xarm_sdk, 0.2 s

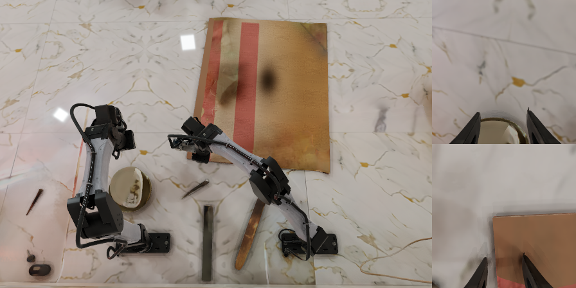R 333 106 23, 0 25 -97, 98 -17 -4, 37. L 349 373 129, 24 6 -97, 18 -98 -1, 49. Camera -8 6 1112, 34 3 -94, 0 -100 -3
right.set_servo_cartesian([332.7, 106.0, 23.0, -177.5, -14.5, 79.7])
right.set_gripper_position(338)
left.set_servo_cartesian([348.5, 373.2, 129.1, -179.3, -14.4, 10.0])
left.set_gripper_position(458)

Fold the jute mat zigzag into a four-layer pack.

right.set_servo_cartesian([329.8, 96.2, 63.1, -178.1, -15.0, 80.8])
right.set_gripper_position(354)
left.set_gripper_position(468)
